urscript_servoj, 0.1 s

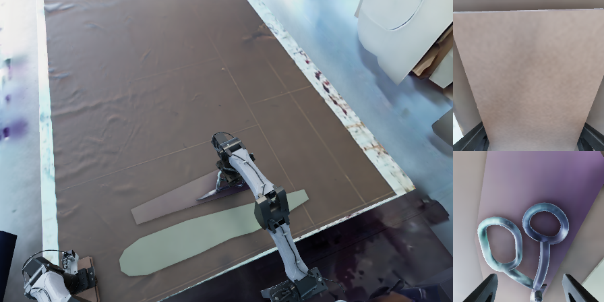R joints 9 144 138 -82 0 89, 482 -152 68, 2 1 -100, -99 -17 -2, 69. L joints 41 121 88 -55 -2 37, 294 496 19, -2 4 -100, 6 -100 -5, 86. Camera 68 22 1063, 47 -18 -86, -36 -93 0
servoj([0.1576, 2.5089, 2.4065, -1.4376, 0.0062, 1.5542]) # right
rq_move(63) # right
servoj([0.7127, 2.1130, 1.5278, -0.9614, -0.0358, 0.6469]) # left
rq_move(17) # left

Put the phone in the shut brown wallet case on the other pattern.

rq_move(62) # right
servoj([0.7125, 2.0904, 1.5515, -1.0066, -0.0357, 0.6470]) # left
rq_move(35) # left
